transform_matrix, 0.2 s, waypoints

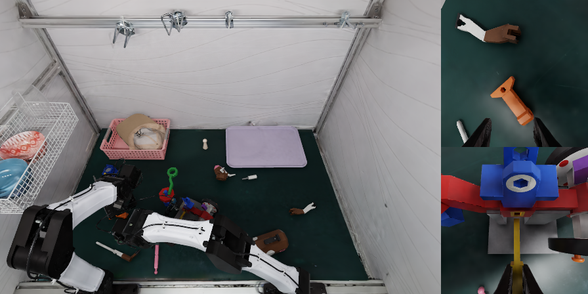R 202 94 88, 51 -27 -81, -46 -89 1, 12. L 278 327 62, 17 41 -89, 61 -76 -23, 44. Camera -125 -61 900, 65 -1 -76, -1 -100 0
right matrix: 0.725 -0.459 0.514 0.202 -0.369 -0.888 -0.273 0.094 0.582 0.008 -0.813 0.088; gripper: 0.012
left matrix: 0.775 0.609 0.171 0.278 0.504 -0.758 0.414 0.327 0.381 -0.234 -0.894 0.062; gripper: 0.044

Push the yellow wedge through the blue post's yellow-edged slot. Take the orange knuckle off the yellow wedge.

right matrix: 0.718 -0.466 0.517 0.202 -0.384 -0.885 -0.264 0.095 0.580 -0.009 -0.815 0.092; gripper: 0.000
left matrix: 0.963 0.183 0.197 0.277 0.107 -0.933 0.343 0.322 0.246 -0.310 -0.918 0.060
